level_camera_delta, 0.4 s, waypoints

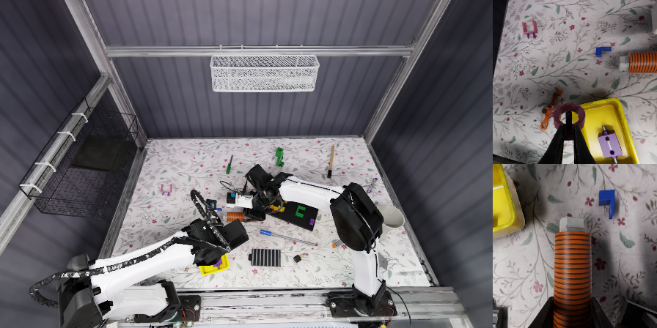R -2 815 413, -48 87 -4, 4 7 100, 36. L -141 723 307, -29 75 59, 94 33 5, 11. Camera 872, 0 78 63, 100 0 0

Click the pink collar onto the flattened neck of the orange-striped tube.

R483514497498494506464 L501499500500499499489
